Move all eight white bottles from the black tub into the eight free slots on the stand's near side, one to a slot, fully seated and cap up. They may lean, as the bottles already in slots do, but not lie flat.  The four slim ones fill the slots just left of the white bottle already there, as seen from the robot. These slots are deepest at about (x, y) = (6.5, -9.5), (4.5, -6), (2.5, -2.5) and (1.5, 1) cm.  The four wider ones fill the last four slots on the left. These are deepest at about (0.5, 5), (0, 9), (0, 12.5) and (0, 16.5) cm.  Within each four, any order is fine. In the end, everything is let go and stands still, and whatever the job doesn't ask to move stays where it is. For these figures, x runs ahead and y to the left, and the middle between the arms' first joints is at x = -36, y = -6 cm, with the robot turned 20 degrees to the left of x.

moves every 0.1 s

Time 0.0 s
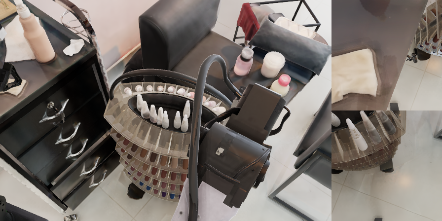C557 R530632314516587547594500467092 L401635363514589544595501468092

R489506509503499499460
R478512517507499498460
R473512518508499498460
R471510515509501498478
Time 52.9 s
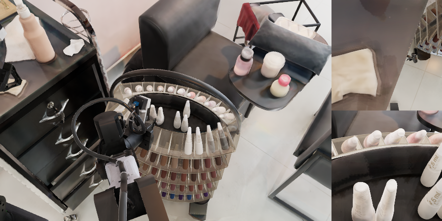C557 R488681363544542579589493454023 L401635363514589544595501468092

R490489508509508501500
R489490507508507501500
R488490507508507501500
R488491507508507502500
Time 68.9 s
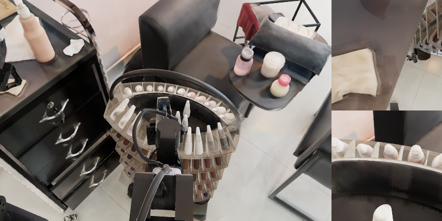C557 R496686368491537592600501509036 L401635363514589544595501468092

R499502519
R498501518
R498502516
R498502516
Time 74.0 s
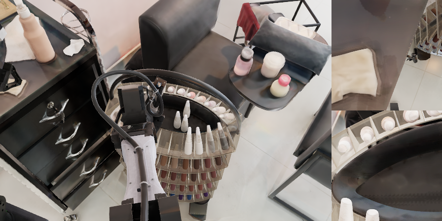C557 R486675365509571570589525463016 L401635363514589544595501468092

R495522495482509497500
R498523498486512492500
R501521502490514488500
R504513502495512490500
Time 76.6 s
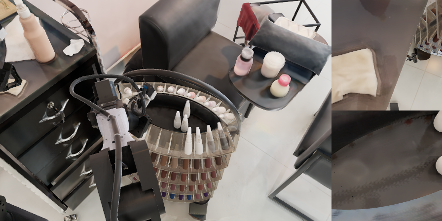C557 R485692368545576547579491439016 L401635363514589544595501468092

hold
R501501499499500500514
R501501499499500500510
hold
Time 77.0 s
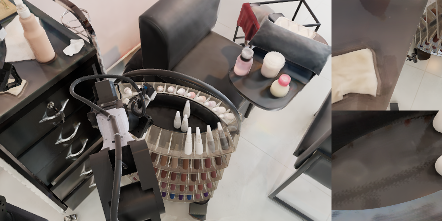C557 R485692368545576547579491439027 L401635363514589544595501468092

hold
hold
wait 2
R499494498503496501500
R498488497507493502500
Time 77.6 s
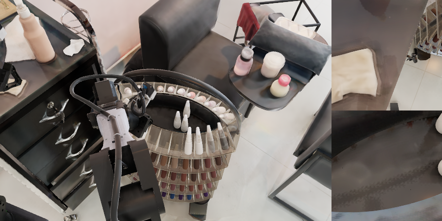C557 R485692368545575549579492440026 L401635363514589544595501468092

R506482490509494499500
R514473485510497495500
R523471485513498492495
R531474485514499490495
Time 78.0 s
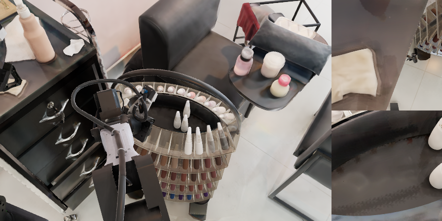C557 R487687366543568559582498443024 L401635363514589544595501468092

R528481486509500491500
R526484487508499492500
R522484490509497493500
R522485488508496493500
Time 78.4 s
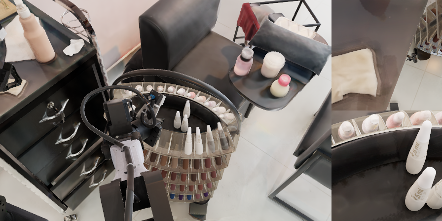C557 R494683364547557568582500443022 L401635363514589544595501468092

R517487489505497494500
R513490490503497495500
R511491492503498496500
R512490492504499497500
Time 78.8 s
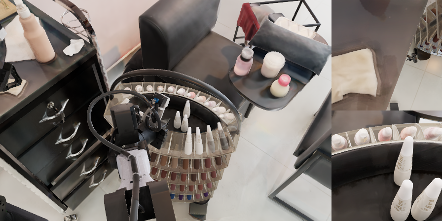C557 R499681362548550572584499446022 L401635363514589544595501468092

R511490493504499498500
R511490493504498498500
R510490493504498498500
R507493493503498498500
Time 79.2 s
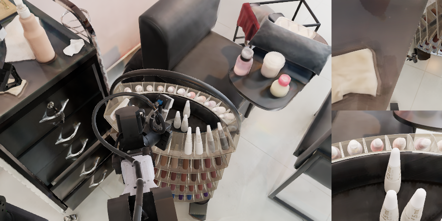C557 R502679361549546574584499446022 L401635363514589544595501468092

R503495495
R501496496
R501495496
R501495496
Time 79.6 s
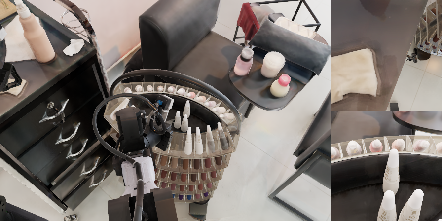C557 R502679360549545575584497446022 L401635363514589544595501468092

R501495496
R501496498
R500498499
hold
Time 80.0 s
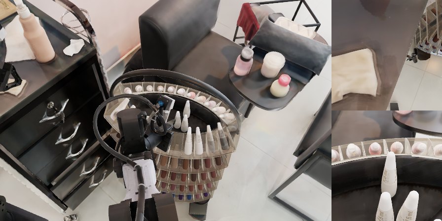C557 R502678360548544575585499447022 L401635363514589544595501468092

hold
hold
hold
R504503505
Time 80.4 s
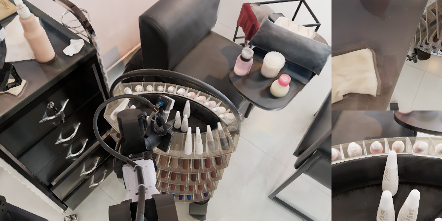C557 R502678360548544576585499447022 L401635363514589544595501468092

R508506511
R510510514
R509515515497499500500
R506512516
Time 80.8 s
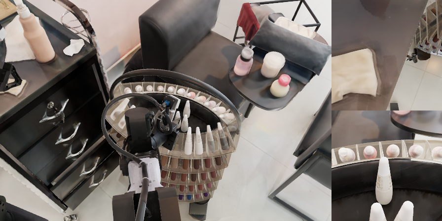C557 R506680362548545575584499446022 L401635363514589544595501468092

R503507517
R501503517
R501503516
R502503516
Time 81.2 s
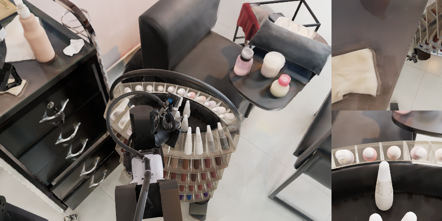C557 R508681365548545575585499447022 L401635363514589544595501468092

R502504516
R502504514
R500502512
R499501510
